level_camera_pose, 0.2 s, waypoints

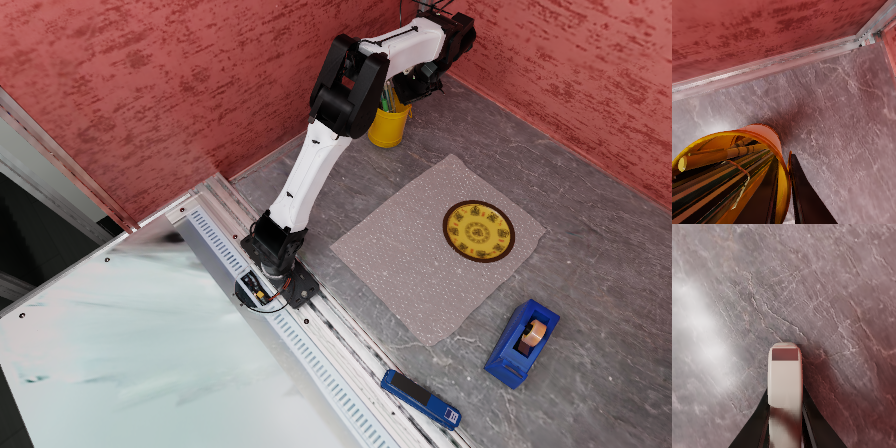R 666 709 84, -14 88 46, 95 -1 31, 25. L 159 635 709, -18 89 43, 90 -3 43, 13. Camera 738, -1 87 49, 100 2 0
R666677271486588546595499531025 L540659427482589543590497543013

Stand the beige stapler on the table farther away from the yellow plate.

R665678270484587547595501531000 L538659427477587543589501545000
